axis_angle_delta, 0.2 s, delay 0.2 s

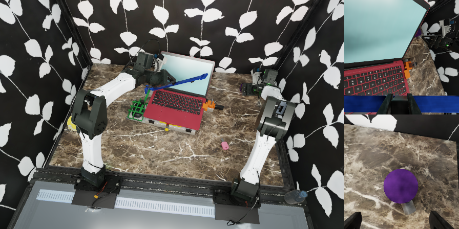R 584 -415 67, 68 11 -73, 15 -99 -2, 80. L 471 20 207, 39 -76 -51, -34 -64 69, 16. Camera -175 -28 909, 54 4 -84, 9 -100 2

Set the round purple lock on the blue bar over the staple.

right position: 0.3 -0.5 -0.4; rotation: -0.30 -0.80 -0.52 1.8; gripper: 8.0
left gripper: 0.0
